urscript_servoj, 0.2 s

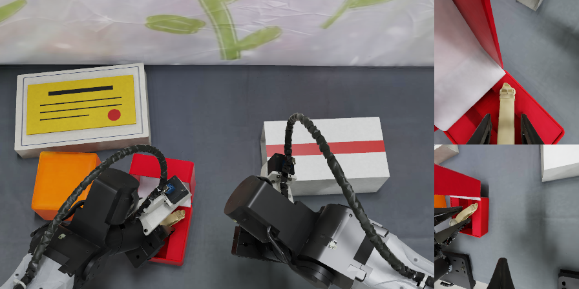R joints 55 53 44 -56 4 64, 131 -63 145, 30 30 -91, -12 -93 -35, 0. L joints -30 54 19 -22 15 21, 175 75 55, 32 -49 -81, -83 -56 1, 33. Camera -61 -6 954, 39 -2 -92, -4 -100 0
servoj([0.9676, 0.9182, 0.7650, -0.9851, 0.0785, 1.1246]) # right
rq_move(255) # right
servoj([-0.5307, 0.9476, 0.3287, -0.3764, 0.2633, 0.3657]) # left
rq_move(164) # left

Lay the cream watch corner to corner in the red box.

servoj([-0.5307, 0.9514, 0.3306, -0.3669, 0.2616, 0.3645]) # left
rq_move(163) # left
